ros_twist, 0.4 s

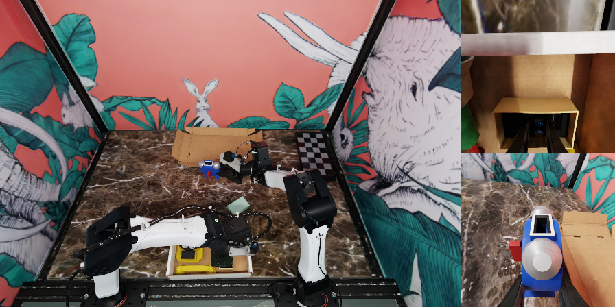R 416 -25 114, 21 92 -32, 97 -17 17, 32. L 111 -48 33, 0 -14 -99, -100 -1 0, 21. Camera -126 -58 870, 64 -1 -77, -1 -100 0

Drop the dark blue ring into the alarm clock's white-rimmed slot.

right_twist: {linear: {x: 0.000, y: 0.000, z: 0.000}, angular: {x: 0.00, y: 0.00, z: 0.00}}
right_gripper: {position: 0.010}
left_twist: {linear: {x: 0.000, y: 0.000, z: 0.000}, angular: {x: 0.00, y: 0.00, z: 0.00}}
left_gripper: {position: 0.021}
